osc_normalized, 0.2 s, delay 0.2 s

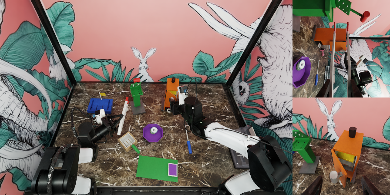R 419 -106 219, 92 24 -32, 25 -97 -2, 64. L 315 179 188, 65 -76 -1, 1 0 100, 31. Camera -129 65 887, 64 -1 -77, 0 -100 2

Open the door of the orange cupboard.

[-0.067, 0.129, -0.010, -0.001, 0.016, -0.054, -0.38, 0.000, 0.000, 0.000, 0.000, 0.000, 0.000, 0.36]
